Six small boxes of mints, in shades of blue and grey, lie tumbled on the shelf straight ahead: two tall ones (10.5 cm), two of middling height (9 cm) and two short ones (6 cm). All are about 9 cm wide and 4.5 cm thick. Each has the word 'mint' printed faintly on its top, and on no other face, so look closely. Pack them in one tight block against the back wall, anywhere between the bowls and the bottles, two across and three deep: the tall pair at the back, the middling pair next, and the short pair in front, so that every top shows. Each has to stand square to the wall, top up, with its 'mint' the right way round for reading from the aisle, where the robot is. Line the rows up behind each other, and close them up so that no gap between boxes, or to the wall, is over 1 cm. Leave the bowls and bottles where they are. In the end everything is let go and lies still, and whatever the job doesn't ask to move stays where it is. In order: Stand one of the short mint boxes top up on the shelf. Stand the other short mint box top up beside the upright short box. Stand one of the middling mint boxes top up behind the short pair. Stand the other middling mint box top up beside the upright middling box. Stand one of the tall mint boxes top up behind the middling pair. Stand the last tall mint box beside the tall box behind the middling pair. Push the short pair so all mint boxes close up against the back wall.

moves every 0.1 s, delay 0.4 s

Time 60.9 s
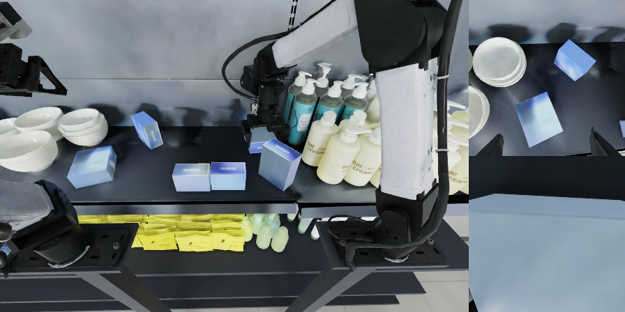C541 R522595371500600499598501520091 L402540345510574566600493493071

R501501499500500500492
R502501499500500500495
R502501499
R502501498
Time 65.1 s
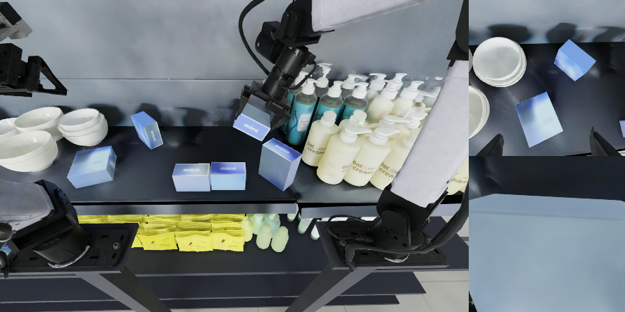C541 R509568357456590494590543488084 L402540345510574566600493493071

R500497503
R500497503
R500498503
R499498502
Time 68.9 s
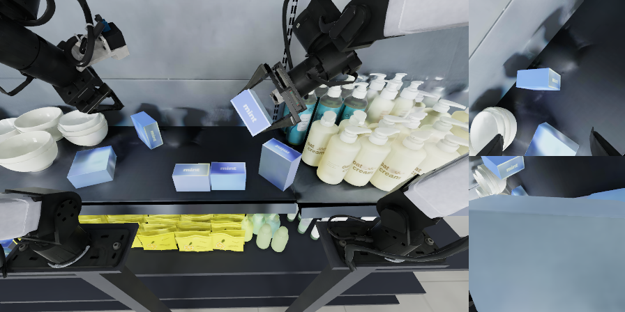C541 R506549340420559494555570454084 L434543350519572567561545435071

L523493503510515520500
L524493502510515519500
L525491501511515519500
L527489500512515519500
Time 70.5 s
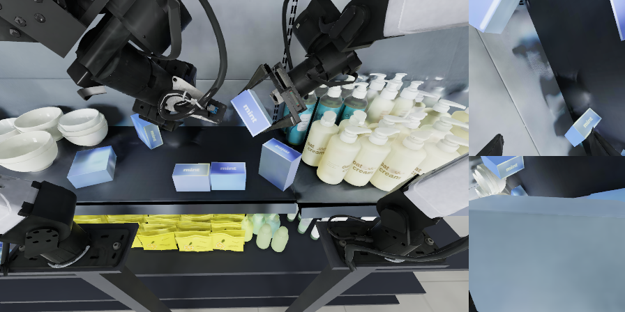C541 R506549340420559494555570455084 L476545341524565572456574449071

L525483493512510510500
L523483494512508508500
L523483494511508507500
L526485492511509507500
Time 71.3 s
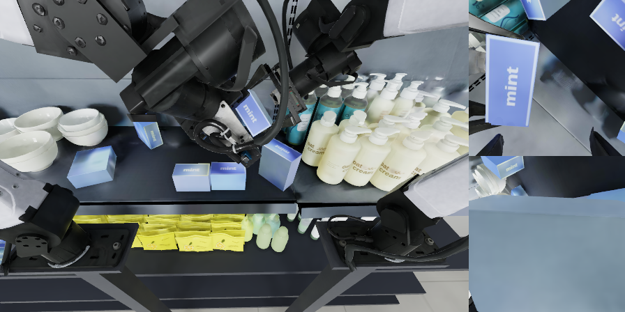C541 R506549340420559494555570455084 L495545333529558576425563480071

L515489500506504502500
L515489500506503501500
L514489500506503501500
L514489500506503501500
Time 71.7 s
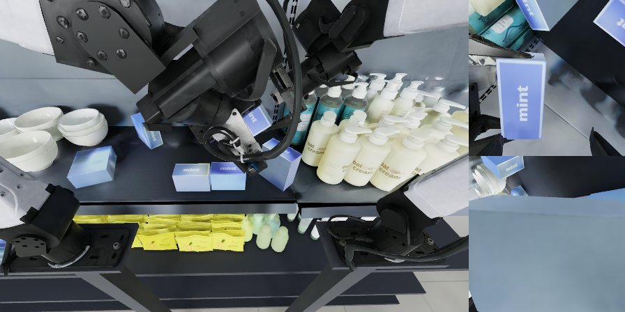C541 R506549340420559494555570455084 L499545332529556577421560487071

L512488500505503500500
L510487500504502499500
L508487500504501499500
L507487500503500498500
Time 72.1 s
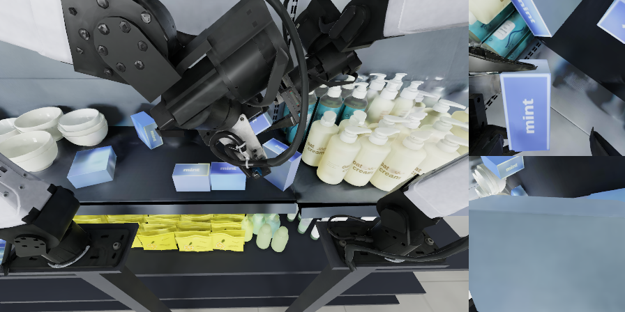C541 R506549340420559493555570455084 L501546332530555578419557491071

L507486500503500497500
L507486500503500497500
L507486500503500497500
L505489499503500498500
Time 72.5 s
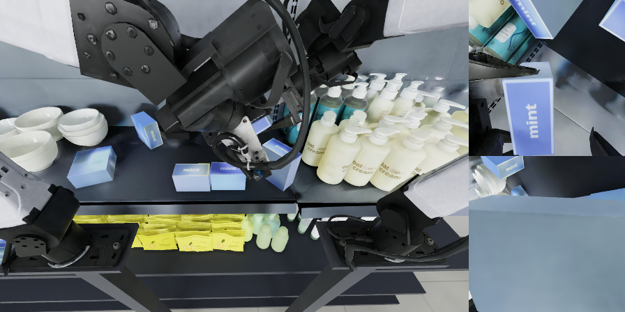C541 R506549340420559493555570455084 L502547332530555578418556493071

L503494500
L501497500
L501498500
hold
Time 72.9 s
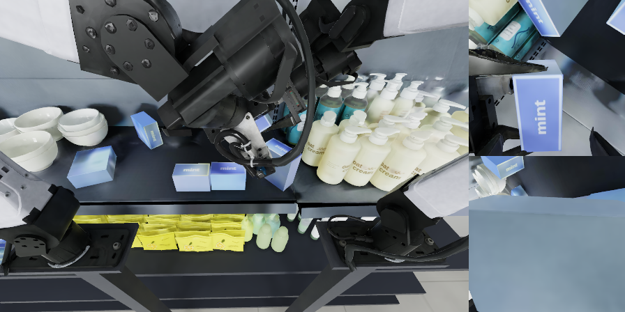C541 R506549340420559493555570455084 L503544332532553579419558494071

hold
hold
hold
L501511510497501501500
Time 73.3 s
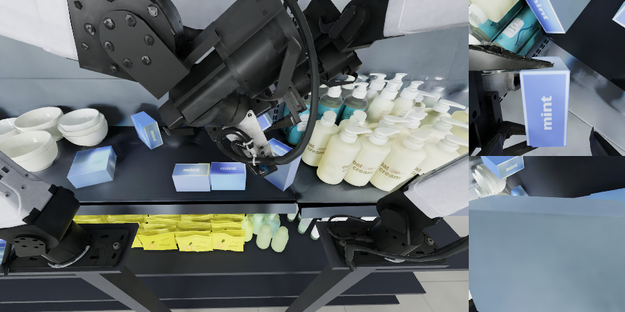C541 R506549340420559493555570455084 L504543332532551580419558495071

L502522521495502502500
L500524519495502503500
L497531517495502507500
L501533515495503507500
L500529516496502505500
L497526514497502505500
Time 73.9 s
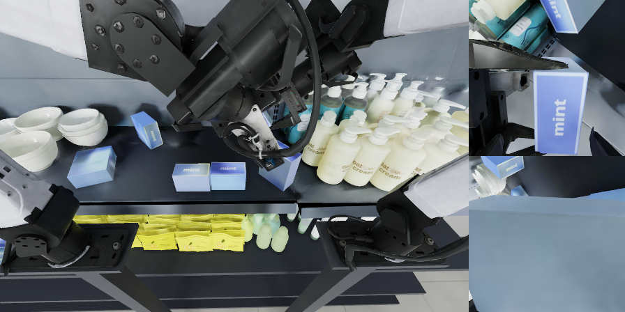C541 R506549340420559493555570455084 L506544337533551579421561494071

L495520508497502504500
L494517505497501504500
L493516502497501504463
L493516502497500504463
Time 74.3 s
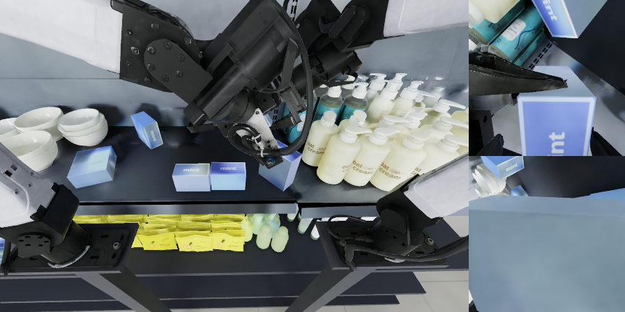C541 R506549340420559493555570455084 L509548341534552578420560494071

L494515502497500503484
L496512501497500502500
L496512501497500502500
L496511501498500502500
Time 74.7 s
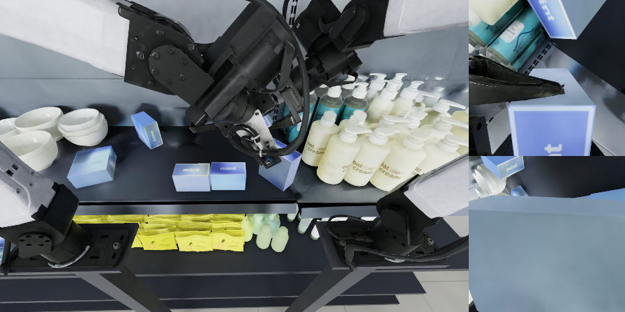C541 R506549340420559494555570454084 L508549342534553578419559495045

R499499499500500501514 L496510501498500503506
R500498499501500501509 L496509500498500503500
R500498498501500501505 L496507500
R500498499 L500502498
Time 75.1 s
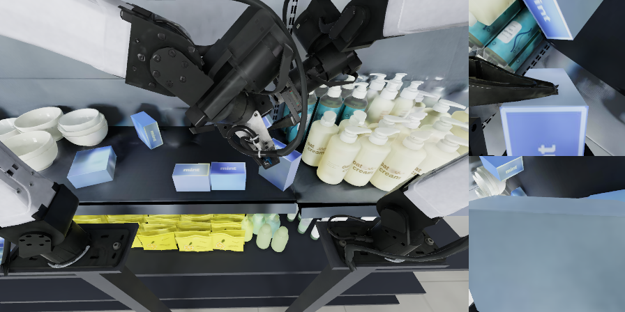C541 R507550340420560494555569454084 L508550342534554577419559494039

R500498499 L501500498
R500498499 L501500498
R509488502502501501500 L502500498
R518478506504502502500 L501500498
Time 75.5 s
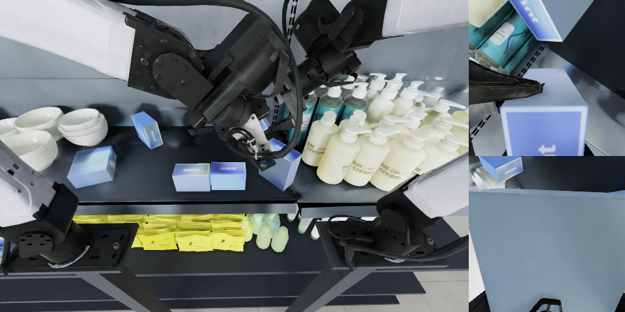C541 R507550340420560494555569454091 L507552343532555577418557493039

R527470506504501502500 L501499498
R531466508506500502500 L501497499
R535476507510498500500 L502494502498497496500
R539488507513496497500 L502490504495494492500
R529496506512496496500 L504488504495494491500
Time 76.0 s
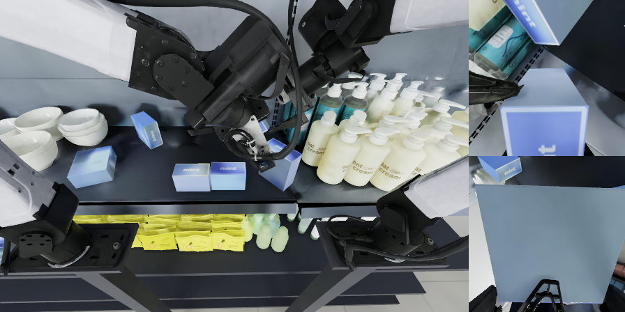C541 R510547340420560495554568451091 L507553343532557576417556493039

R526498508518496496484 L505487509492490487500
R528499508521497494484 L501490515489486486500
R534500507524499493492 L498495518486483486500
R536504507524500491500 L498497517485482486500
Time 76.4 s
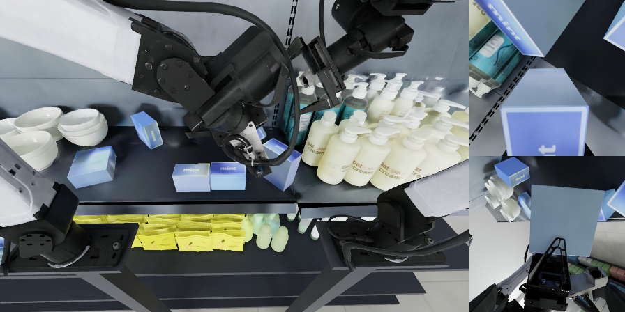C541 R523538342420560501554572455091 L506557341530562572416553489039

R537508506523501489500 L500497515484482485500
R537513505521501487500 L501497514484481484500
R537515505520501485500 L502497513484481485500
R538515505519501484500 L502497512484481485500
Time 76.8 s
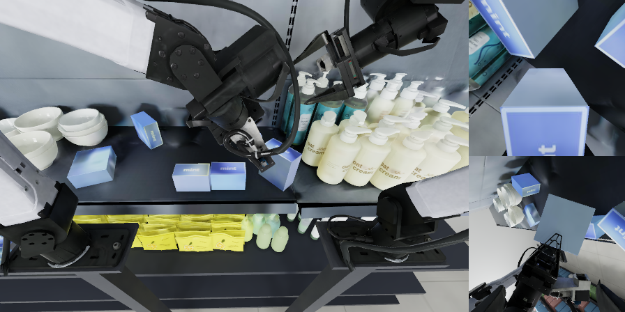C541 R532534345421559518555580475076 L502561344523572566421553469039

R539516505518501482500 L503497512484481486500
R540518504516501481500 L503497511484481486500
R542520503514501479500 L503497511485480487500
R543521501512501477500 L503497510485480487500
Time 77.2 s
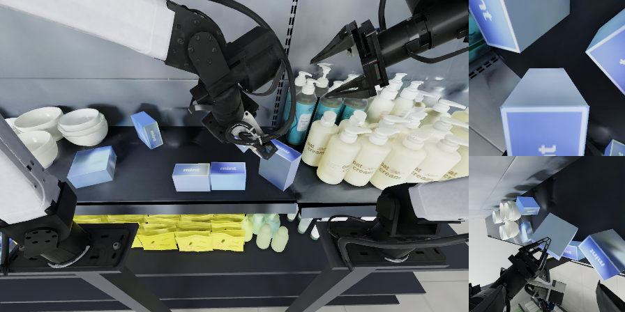C541 R543533346428560537562578494076 L499565347516583554432549445039

R543523500510501475500 L504497510485480487500
R543523499509501474500 L504497510485481488500
R544524497506501473500 L504498510484481488500
R545524497504501473500 L505498509484481488500
